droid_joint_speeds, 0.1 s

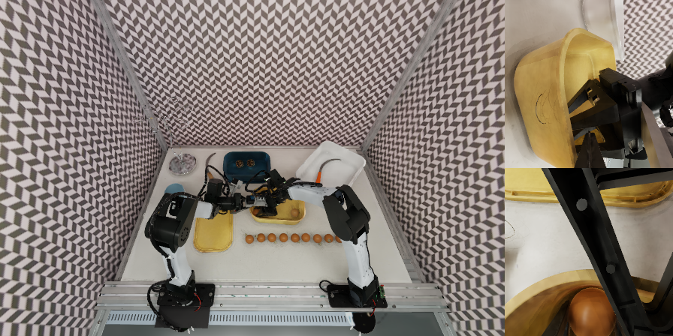R joints 37 124 86 -32 -33 -57, 319 49 28, -12 61 -79, 98 17 -1, 36. L joints -13 106 43 24 60 -41, 336 74 76, 16 -93 -32, -17 -34 92, 0. Camera -111 64 882, 63 1 -78, 1 -100 0

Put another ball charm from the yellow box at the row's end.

[-0.05, -0.06, 0.02, -0.11, -0.01, -0.06, 0.69, 0.00, 0.00, 0.00, -0.03, 0.01, 0.02, 1.00]
